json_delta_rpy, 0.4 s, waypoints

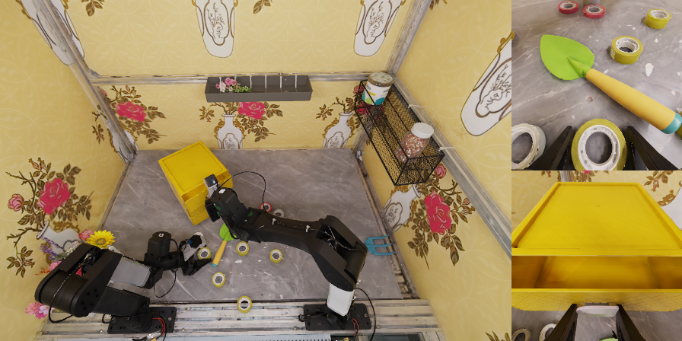R 342 93 189, 74 52 -42, 58 -82 0, 37. L 209 134 13, 38 -76 -52, -90 -44 -1, 55. Camera -131 -62 885, 65 0 -76, -1 -100 -2

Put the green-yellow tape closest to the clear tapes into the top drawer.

{"right": {"position": {"x": -57.0, "y": -40.1, "z": 0.0}, "rotation": {"roll": 0.1, "pitch": 0.6, "yaw": -0.6}, "grip": 0.31}, "left": {"position": {"x": -1.4, "y": 2.2, "z": 5.3}, "rotation": {"roll": 0.0, "pitch": -0.3, "yaw": 0.0}, "grip": 0.48}}
